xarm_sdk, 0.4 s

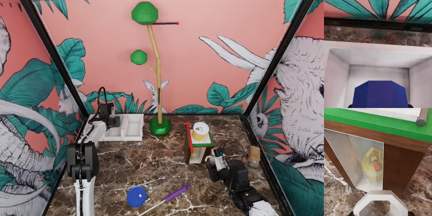R 314 -211 142, 81 29 -50, 34 -94 1, 45. L 623 334 78, 65 2 -76, 6 -100 2, 46. Camera -48 15 882, 70 1 -71, 0 -100 -1
right.set_servo_cartesian([314.4, -210.7, 141.9, 179.4, -60.0, 20.5])
right.set_gripper_position(421)
left.set_servo_cartesian([622.7, 333.5, 78.1, 178.1, -40.5, 4.5])
left.set_gripper_position(424)

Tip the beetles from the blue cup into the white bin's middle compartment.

right.set_servo_cartesian([314.4, -210.7, 141.9, 179.4, -60.1, 20.5])
right.set_gripper_position(0)
left.set_servo_cartesian([630.8, 334.5, 132.9, 178.0, -67.1, 3.5])
left.set_gripper_position(0)
